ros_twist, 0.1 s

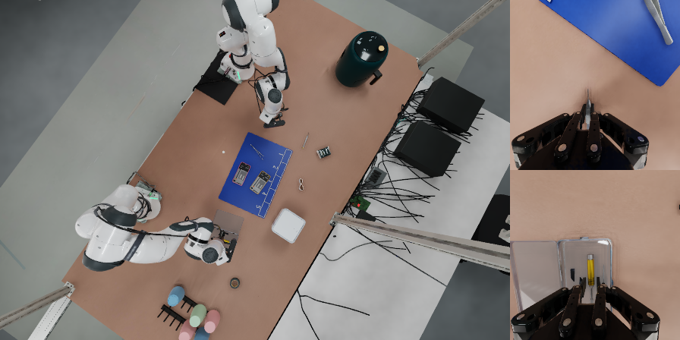R 473 -451 19, -1 0 -100, 25 -97 0, 26. L 329 333 14, 0 0 -100, -75 -67 0, 14. Camera 513 -136 1423, -7 10 -99, 84 54 0

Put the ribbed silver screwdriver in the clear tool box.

right_twist: {linear: {x: -0.001, y: 0.000, z: 0.028}, angular: {x: 0.00, y: 0.00, z: 0.00}}
right_gripper: {position: 0.026}
left_twist: {linear: {x: -0.001, y: 0.001, z: 0.032}, angular: {x: 0.00, y: 0.00, z: 0.00}}
left_gripper: {position: 0.000}
